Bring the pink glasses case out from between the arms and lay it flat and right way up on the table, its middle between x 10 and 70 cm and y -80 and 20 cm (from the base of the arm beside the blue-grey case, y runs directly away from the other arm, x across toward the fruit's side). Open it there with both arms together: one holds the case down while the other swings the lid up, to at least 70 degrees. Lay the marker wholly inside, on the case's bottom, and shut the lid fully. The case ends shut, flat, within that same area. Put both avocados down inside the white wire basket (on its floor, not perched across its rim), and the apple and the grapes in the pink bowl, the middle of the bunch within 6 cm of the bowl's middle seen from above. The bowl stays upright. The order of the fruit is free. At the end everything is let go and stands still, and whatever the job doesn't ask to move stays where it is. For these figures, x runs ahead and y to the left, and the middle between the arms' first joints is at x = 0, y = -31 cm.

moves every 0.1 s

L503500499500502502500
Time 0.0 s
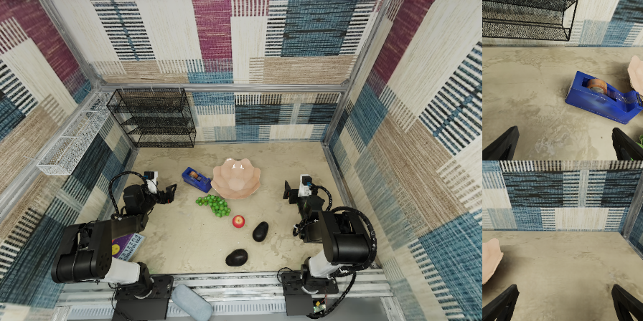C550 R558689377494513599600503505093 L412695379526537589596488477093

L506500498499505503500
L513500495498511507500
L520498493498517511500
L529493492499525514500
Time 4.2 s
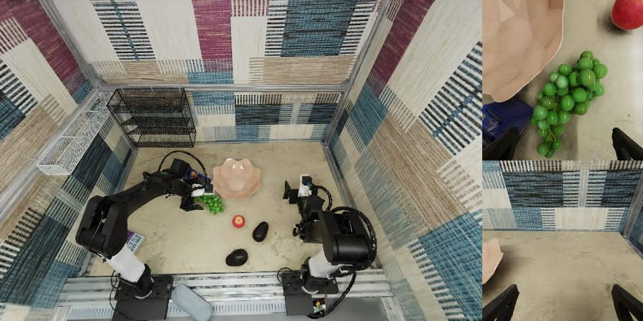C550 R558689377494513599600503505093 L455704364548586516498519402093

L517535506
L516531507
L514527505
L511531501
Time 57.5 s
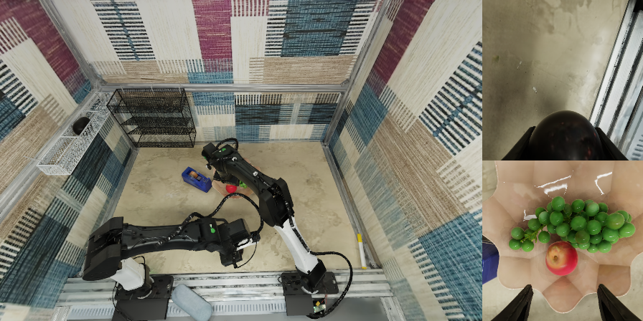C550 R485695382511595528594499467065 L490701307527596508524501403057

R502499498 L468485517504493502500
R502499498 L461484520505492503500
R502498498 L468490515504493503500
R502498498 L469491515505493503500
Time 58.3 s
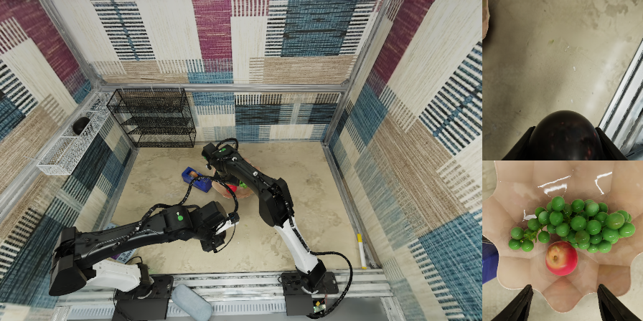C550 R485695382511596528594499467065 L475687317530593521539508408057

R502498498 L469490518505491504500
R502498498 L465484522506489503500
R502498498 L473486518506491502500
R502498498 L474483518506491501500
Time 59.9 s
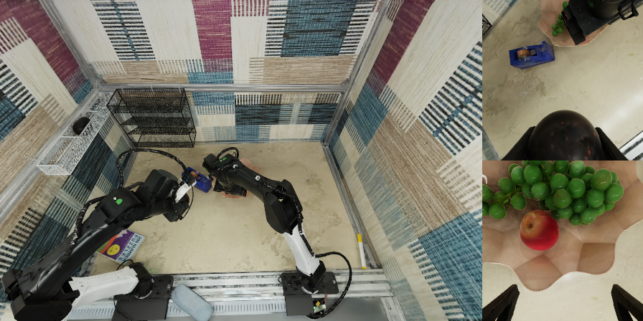C550 R488698369514596524596493475093 L444660338521583552572523435057

R494488469500489504500 L474478518507490500500
R497491458499486503500 L469473522508488499500
R495488466499488504500 L477478517507490499500
R493487467500488506500 L477477517508491499500
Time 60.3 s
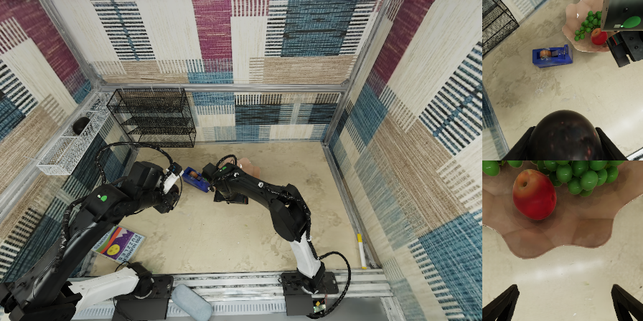C550 R489698358512597523598491485093 L436652343516579559579526444057

R495489465499488505500 L475478517507491499500
R497492456498487504500 L468473521508488499500
R495491465498489504500 L478478517507491499500
R495490465498489505500 L479478516507492499500
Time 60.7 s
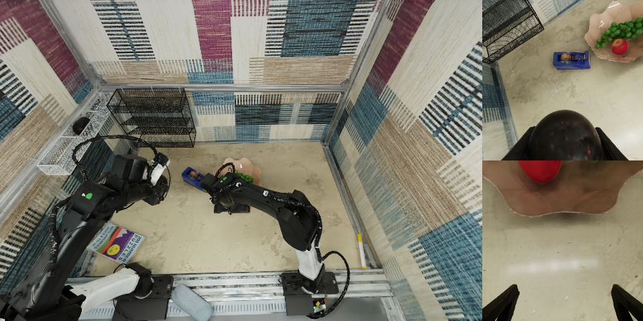C550 R489697347510597522599491496093 L427645347509574566585528456057

R497492464498489504500 L476479517507492498500
R499493455497487503500 L469474521508489498500
R497492463497489504500 L479479518507492498500
R497492464497489504500 L480480518507493498500
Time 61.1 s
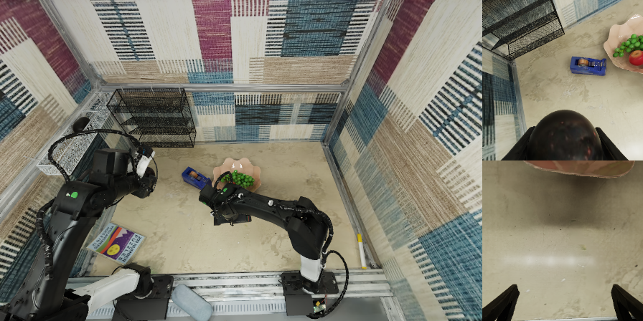C550 R489697336508597521599491506093 L418638350503570572590529467057

R499494462497489504500 L477481520507493498500
R501496454496487503500 L469475524508490497500
R499494462497489503500 L479479522508493498500
R498494464497489503500 L479478522508494498500
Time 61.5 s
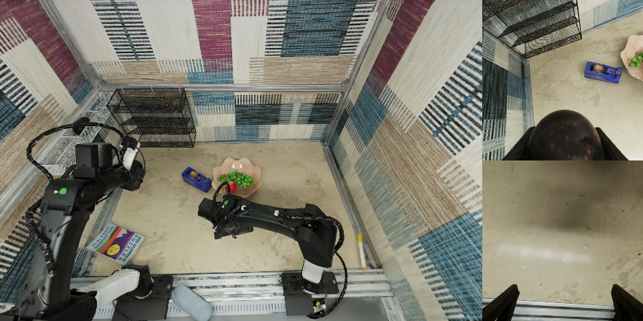C550 R490697325505598520598491518093 L409632354497566575593529478057

R500495462496489503500 L475478522509493498500
R503497453495488502500 L466473525510490497500
R502495462496490502500 L476478522509494498500
R502495462496491502500 L476477522509495498500
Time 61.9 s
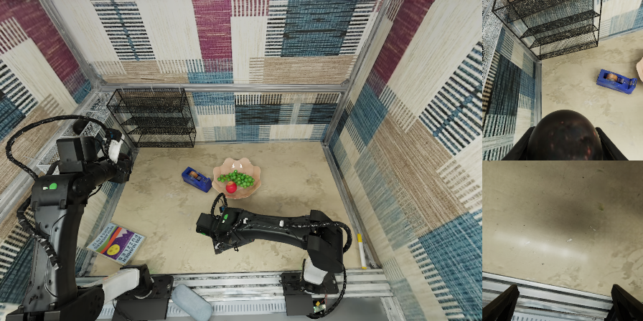C550 R489697314503598518595492530093 L400627357490562578595528489057

R505496460495491501500 L473477522509494498500
R507498452494489500500 L464473523511491498500
R507496462495492501500 L474479521509494498500
R507496462495493501500 L473479521509495498500
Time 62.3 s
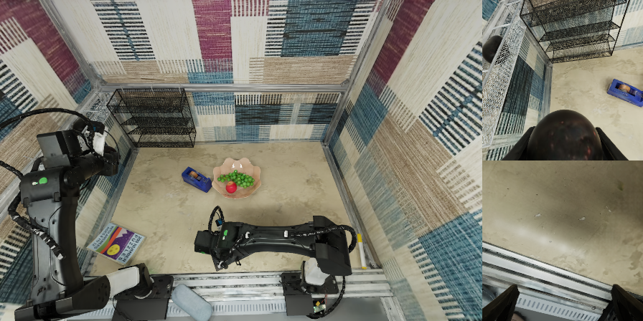C550 R489697302501599516591492541093 L391621360485558580597526500057

R508497460495493500500 L469477521510494498500
R509497452494490499500 L460474522511492499500
R509497462495493499500 L470479520509494499500
R510497463495493499500 L470479519509495499500
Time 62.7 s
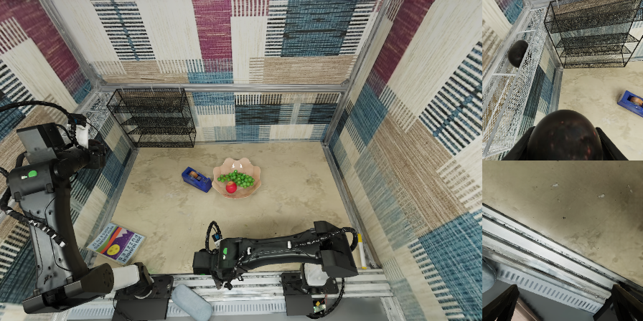C550 R490697291500599514586493550093 L381616362479554581597524510057

R510497461495493499500 L466479519509495499500
R511498453494490499500 L457476519510492499500
R510497463494493499500 L467481518509495500500
R511498465494494499500 L467483519509495499500
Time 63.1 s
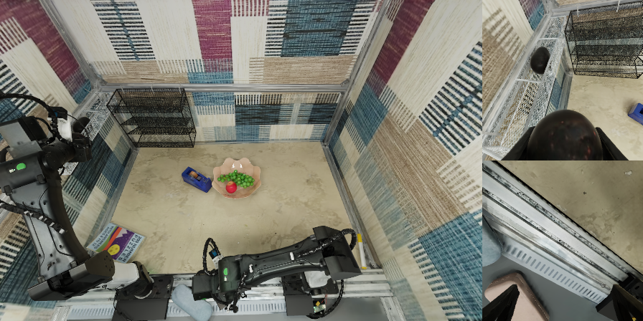C550 R490697279499599511580494559093 L371611364473550582596522518057

R511498462495493499500 L464482518509495499500
R511498454495490498500 L454478519510492499500
R511498463495493498500 L464483518509494499500
R509498465495494498500 L466487518508495499500
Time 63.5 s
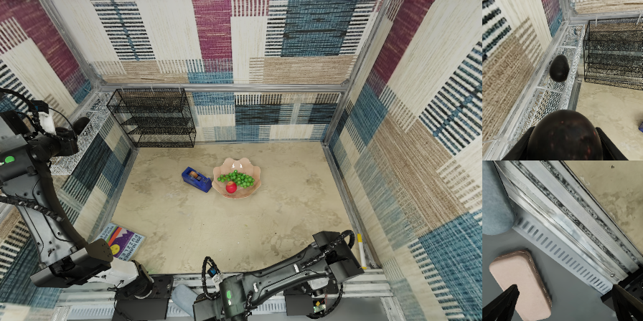C550 R492697267498600509573495568093 L360607367468547582594520526057

R507499462495493497500 L464487518508495499500
R507499455495490497500 L456483519509494499500
R506498463495492498500 L464487517508495499500
R506498468495494498500 L474492515506497499500
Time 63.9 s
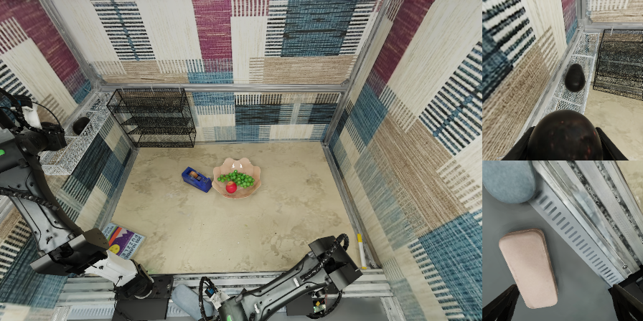C550 R493698256499600506566496575093 L351604370463544582593517532057

R505497471495496498500 L482494512505499499500
R504497469495495498500 L483492511506499500500
R505498471496495498500 L483495510505498500500
R505498477496496498500 L484498511504498500500
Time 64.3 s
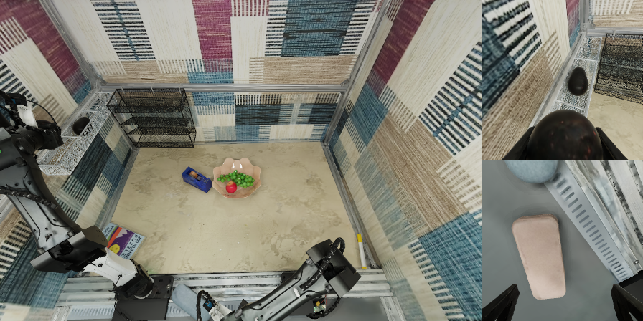C550 R494698249499600504561497579093 L349603370463542583593516533057

R504498481497497498500 L484498512504498500500
R503497486497498498500 L484497511504499500500
R503497487497498498500 L486496510504499501500
R504497487497498498500 L487496509504499501500
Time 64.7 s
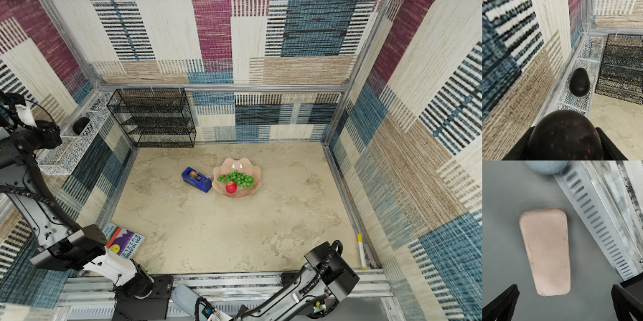C550 R493698246500600503559498580093 L347603371463542583593516534057

R505497485497498498500 L489497510504499501500
R505498485497497498500 L489497510503499501500
R505498485497498498500 L489497510503499501500
R504498489497499498500 L489497509503499501500
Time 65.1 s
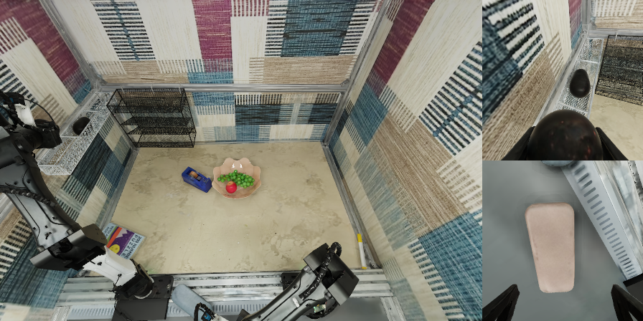C550 R494698243500600503557498582093 L347602371462542583593516534057

R503497491497499498500 L489499509503499500500
R503497493 L490500509
R503497494 L489500509
R503497494 L490500509
R503498494 L489500509
R503498494 L489500509
R504498495 L489500509
R504497495 L489500509
R503497495 L490500509
R503497495 L490500509
R504497495 L490500509
R504497495 L489500509
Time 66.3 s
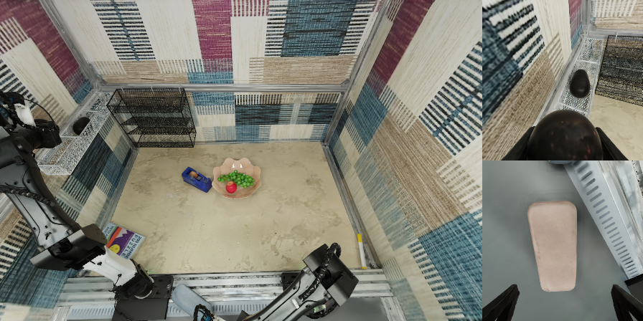C550 R494698243500600502557498582093 L347602371462541583593516534057

R503497495 L489500509
R503497495 L490500509
R504497495 L491500508
R503497495 L492499507
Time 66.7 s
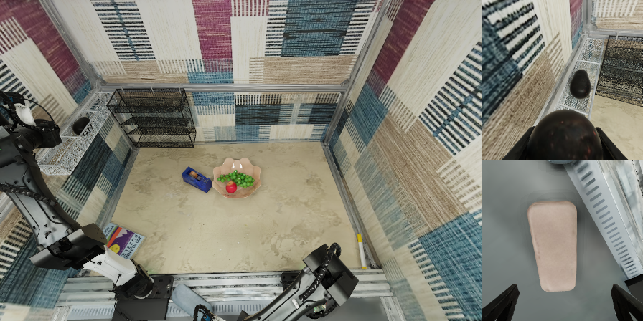C550 R494698243500600502557498582093 L347603371462541583593515534057

R504497495 L492498507
R504497495 L492499506
R503497495 L492499507
R504497495 L492499507
R504497495 L492499506
R504497495 L492499506
R504497495 L492499506
R504497495 L492499507
R503497495 L492499506
R502498496 L493500506
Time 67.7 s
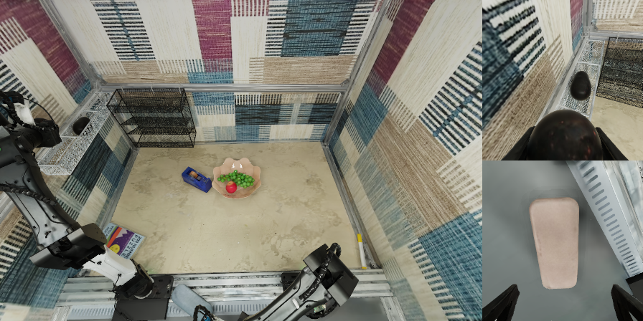C550 R494697241501600501557499582093 L346602372462541583593515535057

R502499498 L493500505
L494501505
L494501505
L494501505
L494501505
L494501505
L494501504
L494501504
L495500504
L494501504
L495500504
L495501504
L495500504
R499504499 L493504504
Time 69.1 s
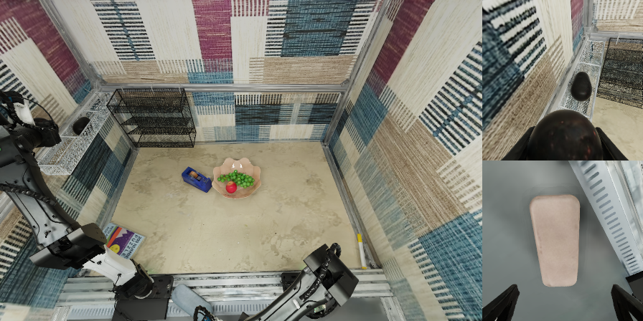C550 R495697241502600500557499582093 L346602372462540583593515535057

R499509498 L492508504499500500500
R498520495500498500500 L489517503497500500500
R498531493500497501500 L488522502495500500500
R498542492500496501500 L488529502494500500500
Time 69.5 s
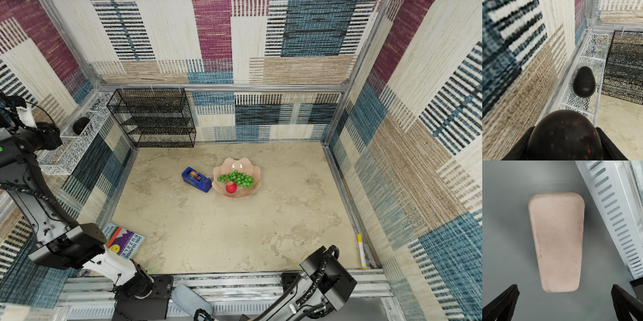C550 R495702240503600501556498583093 L343608373463545581593515535057

R496547492500496501500 L491527500494500502500
R493544493499497502500 L494524500495501503500
R492540494498498503500 L497516498497500504500
R493534496498498504500 L498511497499500505500
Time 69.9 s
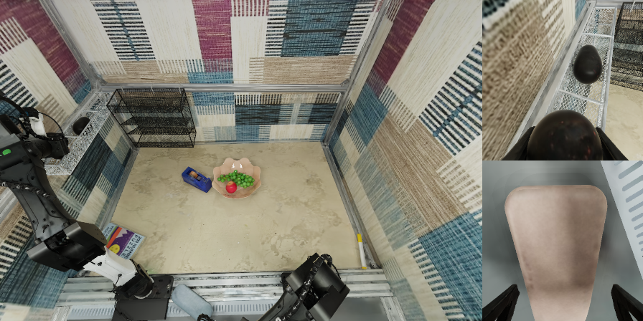C550 R495715239504600502555496584093 L342619373465552578593514532057

R494530496498498504500 L499510496499500506500
R494520497498498503500 L498504497500499506500
R495512498499498503500 L498497498501499506500
R496506499499498502500 L498498499500499504522
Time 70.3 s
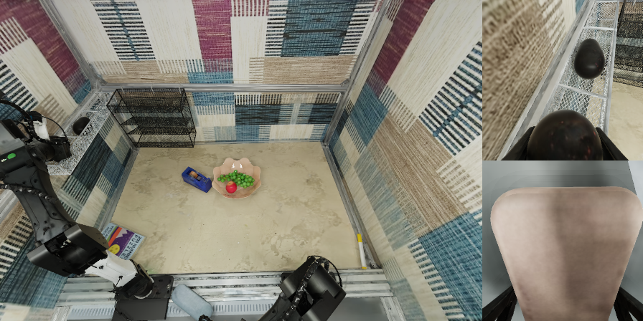C550 R494720238502600501555498584093 L342622373463552577593517533060

R498505500 L499498499500500503522
R500505501 L500499499500500503514
R500505502 L501501498
R500505502 L501501498
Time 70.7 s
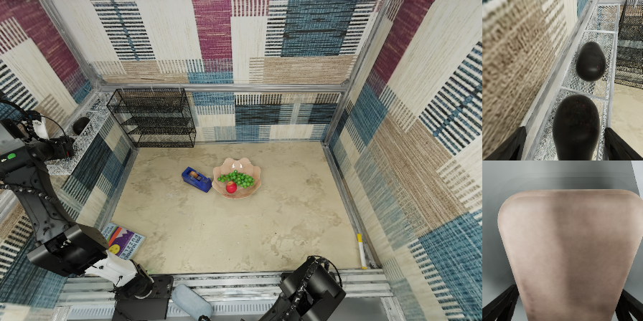C550 R494720238502600500555499584093 L341621373463550578593518533078

R501505502 L501501498
R501505502500498501494 L501502498
R501505502500498501494 L501502498
R501505502500498501489 L501502499
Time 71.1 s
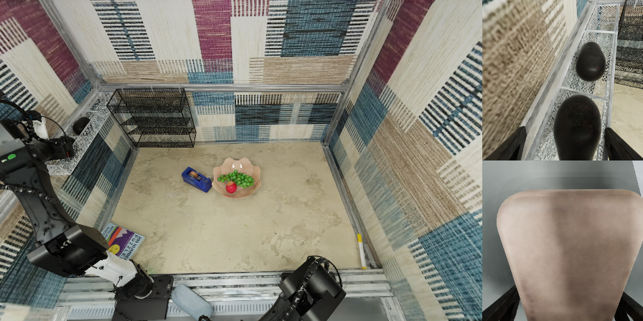C550 R494721238502600500555499584086 L341621373462550578593518533078

R501504502500498500489 L501502499
R501504502500498500489 L501502499
R501504502500498500489 L501502499
R501504502500498500489 L500502499
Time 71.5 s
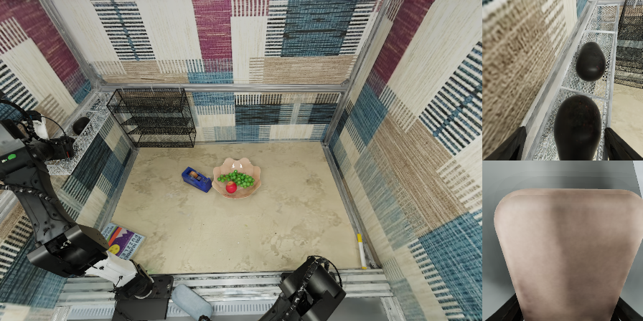C550 R494721238502600500554499584070 L341621373462550578593519533078

R500504502500498501489 L500502498
R500504502500498501489 L500502498
R500504502500498500494 L500502499
R501504502500498500494 L500502499
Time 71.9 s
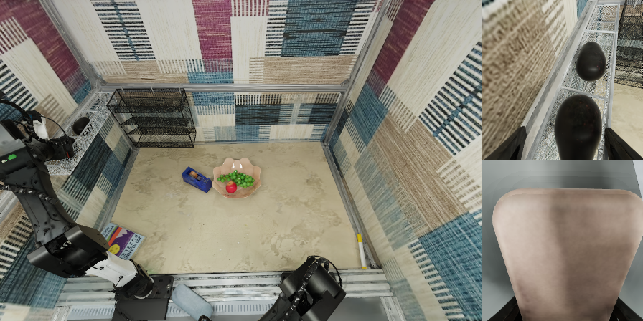C550 R494721238502600500554499584069 L341621373462550578592519533078

R500504502500498501494 L500498498
R500504502500498501504 L500494497
R500504502 L504486493
R501504502 L507478490
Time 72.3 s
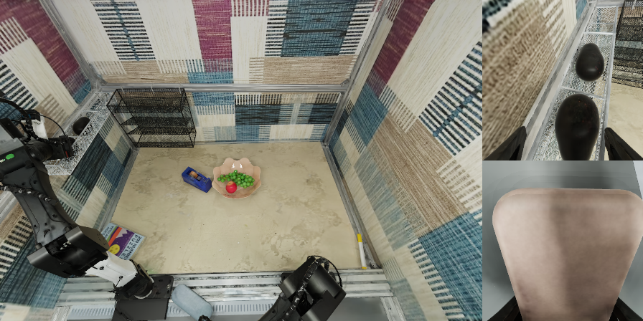C550 R494721238502600500554499584069 L343617371462549578592520533078

R501504502 L511476484
R501504502 L512483481497500498500
R501504502 L510493482496500496500
R501504503 L510498482496499496500
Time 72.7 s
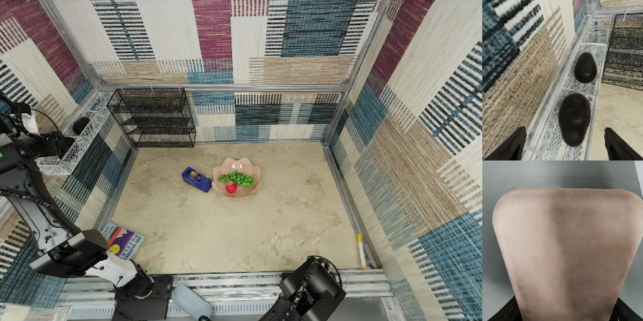C550 R494721238502600500554499584069 L346609366461548579592521533078

R501504503 L510500484497500496500
R502504503 L512499486498500497500
R502504503 L512495486
R502504503 L511491486
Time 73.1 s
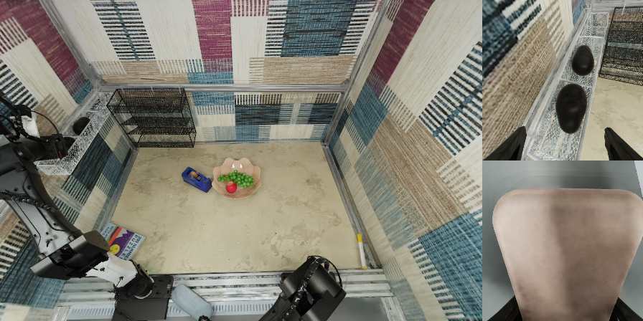C550 R494721238502600500554499584069 L349609363461551577592520533078

R502504503 L509492488
R502504503 L508495490
R501504503 L507495491
R501504503 L507494490
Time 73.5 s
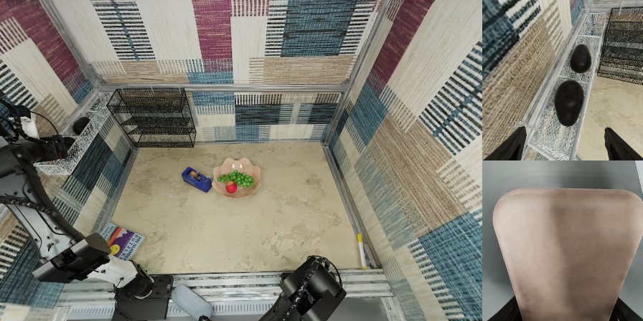C550 R494721238501600500554500584069 L350609361461551577592520533078

R502504503 L506494492
R502504503 L505494493
R502504503 L503494495
R502504503 L502495496
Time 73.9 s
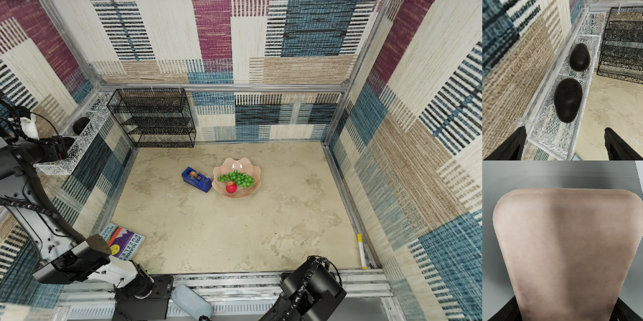C550 R494721238501600500554500584069 L351608360461551577592520533078

R502503503 L502495497
R502504503 L502495497
R502504503 L502495497
R501504503 L502495497
R502504503 L502495497
R502504503 L502495497
R502504503 L502495497
R502503503 L502495497
R502504503 L502496498
R502504503 L501499499
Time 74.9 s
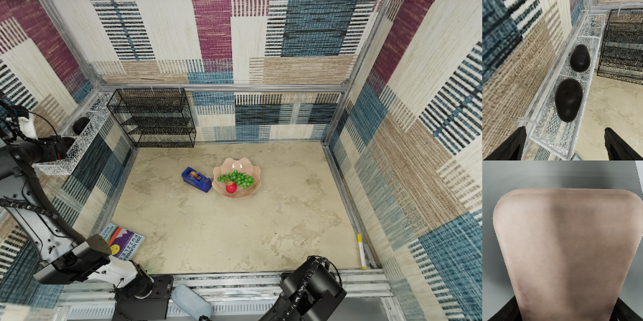C550 R494721238501600500553500584069 L351607359461550577592520533078

R501504503
R502504503
R503499503
R505494503
R508481505
R511469507
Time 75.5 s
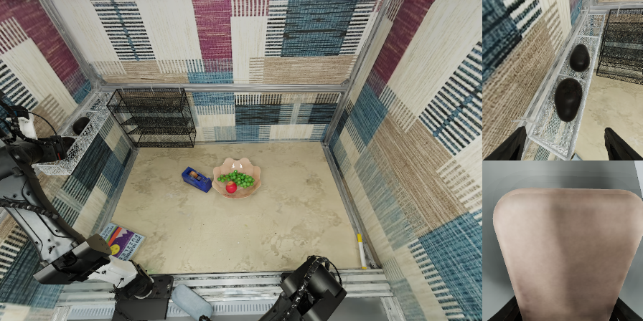C550 R495720238502600500553499585069 L352607359462551577592520533078

R513457520501497500500
R512450530500496501500
R508453547501494500500
R506461561501492499500
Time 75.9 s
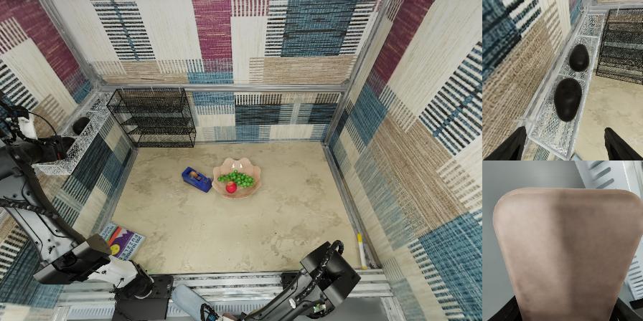C550 R496707246499600498550502586069 L352607359462551577592519533078

R506471571502488498500
R508478573502485498500
R507483571501482498500
R506485570501479499500
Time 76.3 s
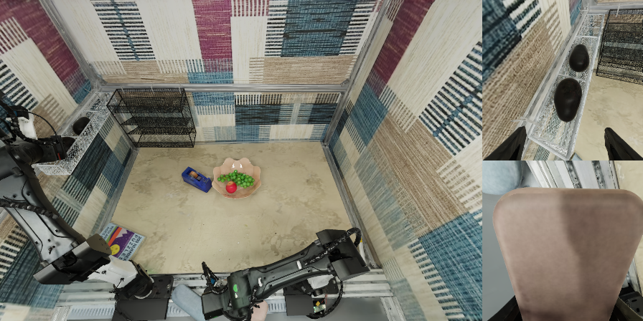C550 R496702270501600499544501590069 L352607359462551577592520533078

R506490569500478499500
R507493568500477500500
R508498567500476500500
R508501565500476501500
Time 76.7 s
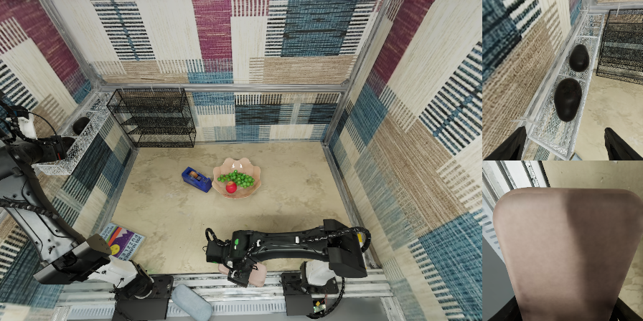C550 R498701293502600498531501595069 L352607359462551577592520533078

R507506564500476501500
R505511564500477501500
R502517560500479501500
R499517557500480502500
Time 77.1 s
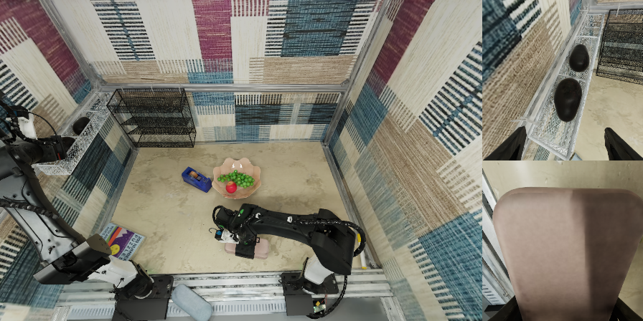C550 R503707314505600496517503598069 L352607359462551577592520533078

R495513550501482504500
R491510546502485505500
R489507538502488505500
R488506533502491505500
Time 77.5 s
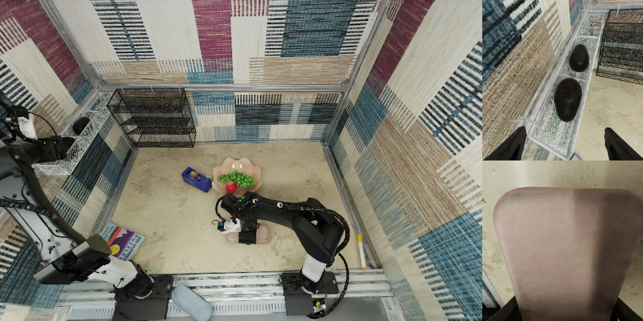C550 R503713326504600496505504600069 L352607359462551577592520533078

R490503524502493504500
R491500518502495504500
R492496513502497503500
R493494510502499503500
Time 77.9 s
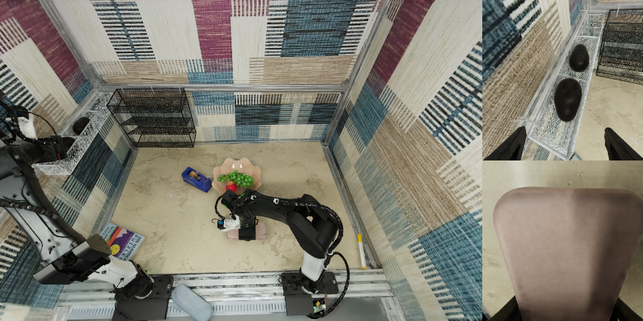C550 R503715330503600496500504600069 L352607359462551577592520533078

R494494508501500503500
R495494507
R495494506
R495494506
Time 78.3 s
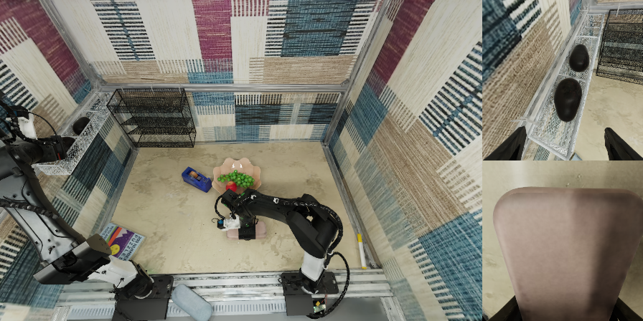C550 R502715330503600497499503600069 L352607359462551577592520533078

R495494505
R495494505
R495494505
R495494505
R495494505
R495495505
R497496503
R499498500
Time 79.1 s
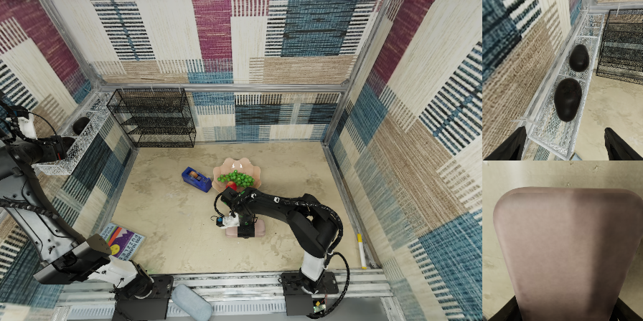C550 R501714332501600498500502600069 L352607359462551577592520533078

hold
hold
hold
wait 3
R500501499
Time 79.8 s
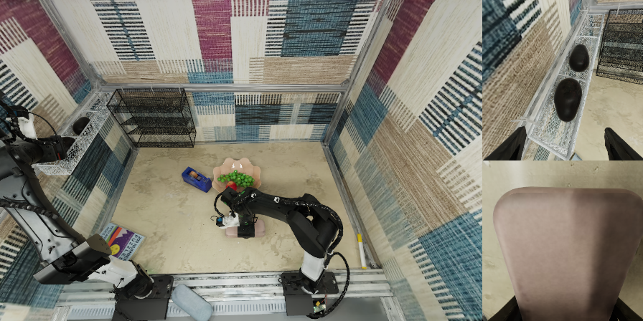C550 R501714332501600498500502600069 L352607359462551577592520533078

R500502499
R500506499
R500509499
R500514500
R501519499
R502522498 L506504499499502500507
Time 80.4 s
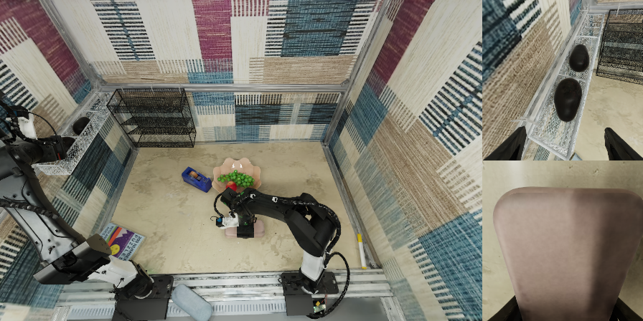C550 R501716332500600497500503600069 L352607359462550577592520533079

R503523498 L512508498498504500507
R501517499 L527520496496510501500
R500511500 L540531496494515501500
R500507500501500500520 L552540497492521502500
